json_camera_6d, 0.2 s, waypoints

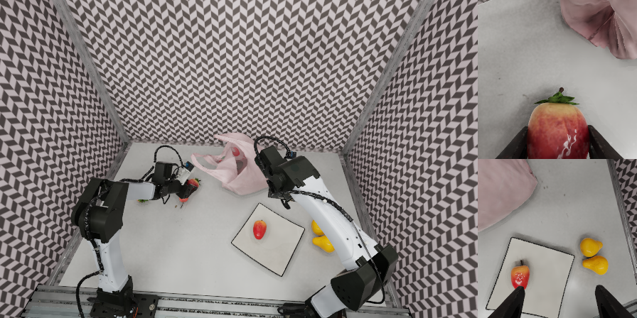R 163 106 740, 30 24 92, 94 9 -33, 68. L -215 116 1027, 47 4 88, 75 50 -43, 52. Camera 881, 2 -66 -75
{"right": {"position": [0.163, 0.106, 0.740], "rotation": [0.158, -0.967, 0.202, 0.941, 0.086, -0.327], "gripper": 0.068}, "left": {"position": [-0.215, 0.116, 1.027], "rotation": [0.459, -0.862, -0.212, 0.751, 0.505, -0.426], "gripper": 0.052}}

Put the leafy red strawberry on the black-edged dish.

{"right": {"position": [0.224, 0.105, 0.742], "rotation": [0.318, -0.932, 0.176, 0.871, 0.214, -0.443], "gripper": 0.079}, "left": {"position": [-0.220, 0.099, 0.963], "rotation": [0.467, -0.866, -0.181, 0.750, 0.496, -0.438], "gripper": 0.011}}
